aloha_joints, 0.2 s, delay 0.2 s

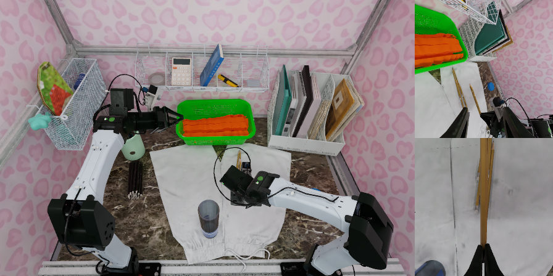R joints 53 87 63 -50 19 54, 234 -84 103, 40 1 -92, -5 -100 -4, 5. L joints -3 92 94 -39 57 -23, 398 139 343, 39 -86 -34, -41 -49 77, 42. Camera -128 40 876, 64 0 -77, 0 -100 -1
[-0.057, 1.600, 1.641, -0.679, 0.994, -0.402, 0.45, 0.922, 1.511, 1.096, -0.879, 0.326, 0.945, 0.05]

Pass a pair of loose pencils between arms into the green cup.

[-0.057, 1.600, 1.641, -0.679, 0.994, -0.402, 0.45, 0.850, 1.421, 1.131, -0.609, 0.271, 0.446, 0.01]
